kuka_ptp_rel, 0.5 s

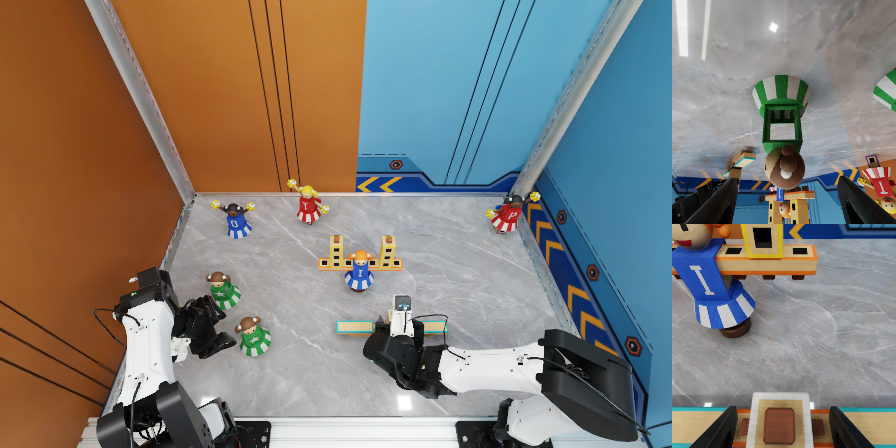R joints 66 86 34 -3 52 49, 246 -84 73, 86 0 -50, 0 -100 0, 67. L joints 27 68 50 -70 30 -93, 201 314 122, 26 -43 -86, 87 50 1, 71. Camera -122 63 883, 64 0 -77, 0 -100 0

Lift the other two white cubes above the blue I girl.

R: PTP_REL {A1 -0.07, A2 0.05, A3 -0.24, A4 -0.01, A5 -0.04, A6 -0.12}
R: GRIP(5.5)
L: GRIP(72.1)
